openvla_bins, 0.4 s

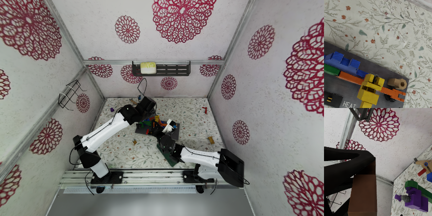R -46 94 709, -40 -71 57, 39 43 81, 35. L -74 27 740, 20 -5 98, 91 -36 -21, 34. Camera 887, 0 -64 -77

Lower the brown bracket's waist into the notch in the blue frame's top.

124 122 132 128 129 128 106 128 128 129 128 128 129 0
